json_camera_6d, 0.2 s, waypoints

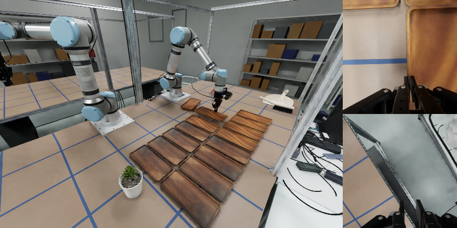R -966 -180 807, -1 87 49, -27 -47 84, 22. L 370 -30 1133, 0 87 50, -69 36 -63, 6. Camera 592, 0 -87 -50
{"right": {"position": [-0.966, -0.180, 0.807], "rotation": [-0.964, 0.124, -0.236, -0.267, -0.469, 0.842], "gripper": 0.022}, "left": {"position": [0.370, -0.030, 1.133], "rotation": [0.722, 0.344, -0.601, -0.692, 0.358, -0.627], "gripper": 0.006}}

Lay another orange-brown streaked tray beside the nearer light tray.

{"right": {"position": [-0.966, -0.181, 0.808], "rotation": [-0.964, 0.124, -0.235, -0.266, -0.469, 0.842], "gripper": 0.022}, "left": {"position": [0.369, -0.017, 1.142], "rotation": [0.721, 0.345, -0.601, -0.693, 0.358, -0.626], "gripper": 0.000}}
